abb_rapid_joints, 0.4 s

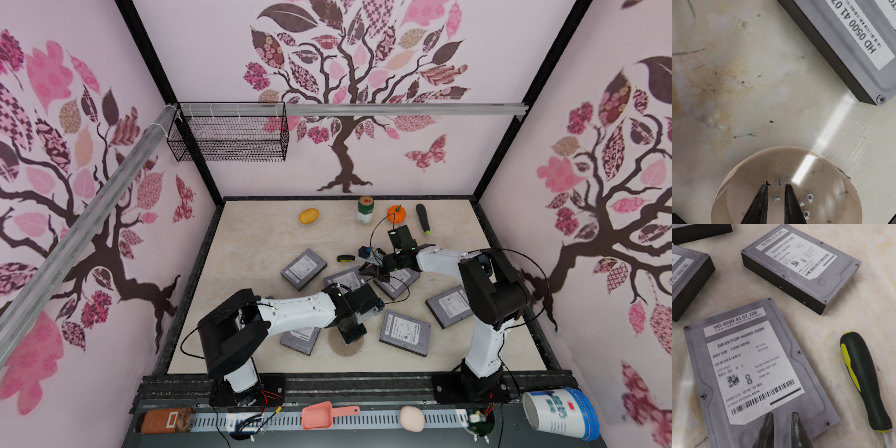R joints 23 109 62 -10 -43 -50, 340 -28 66, 8 78 -62, 100 -7 4, 12. L joints -62 95 57 -36 0 1, 158 10 40, 12 -22 -97, -89 -45 -1, 13. Camera -128 65 880, 64 -1 -77, -1 -100 0
T_ROB_R: MoveAbsJ [23.5,108.6,61.8,-9.8,-43.5,-49.7], vmax, fine, tool0;
T_ROB_R: g_MoveTo 12.2;
T_ROB_L: MoveAbsJ [-61.9,94.9,56.6,-36.5,0.2,1.5], vmax, fine, tool0;
T_ROB_L: g_MoveTo 12.6;

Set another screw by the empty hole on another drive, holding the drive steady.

T_ROB_R: MoveAbsJ [23.6,108.8,62.1,-10.3,-43.2,-49.7], vmax, fine, tool0;
T_ROB_L: MoveAbsJ [-61.8,94.1,56.7,-37.3,1.1,2.0], vmax, fine, tool0;
T_ROB_L: g_MoveTo 11.6;
